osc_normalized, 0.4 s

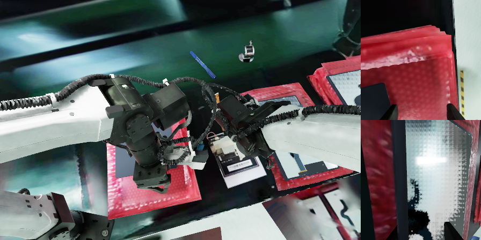R 304 -162 29, 48 -47 -74, 30 -71 64, 42. L 133 99 79, -27 -20 -94, -92 -22 31, 51. Camera 40 2 564, 45 15 -88, 17 -98 -8

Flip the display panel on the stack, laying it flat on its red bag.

[-0.018, 0.040, 0.027, 0.081, 0.042, -0.007, 0.10, 0.017, 0.002, 0.030, -0.005, 0.001, -0.003, -0.11]
